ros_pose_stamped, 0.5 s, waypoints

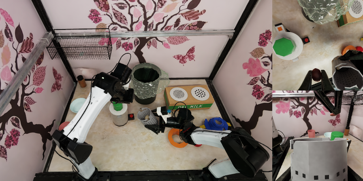R 247 0 222, 18 98 -2, 98 -18 -1, 76. L 313 99 308, 33 -27 -90, -24 -95 20, 17. Camera -132 62 905, 65 0 -76, -2 -100 -1
right_pose: {position: {x: 0.2468, y: -0.0001, z: 0.2225}, orientation: {x: -0.551, y: -0.452, z: -0.536, w: 0.452}}
right_gripper: {position: 0.0761}
left_pose: {position: {x: 0.3126, y: 0.0992, z: 0.3081}, orientation: {x: 0.970, y: -0.098, z: 0.184, w: 0.121}}
left_gripper: {position: 0.0173}

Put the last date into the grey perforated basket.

right_pose: {position: {x: 0.2467, y: -0.0002, z: 0.2226}, orientation: {x: -0.551, y: -0.452, z: -0.536, w: 0.452}}
right_gripper: {position: 0.0348}
left_pose: {position: {x: 0.2682, y: 0.0524, z: 0.3344}, orientation: {x: 0.960, y: -0.087, z: 0.222, w: 0.150}}
left_gripper: {position: 0.0132}
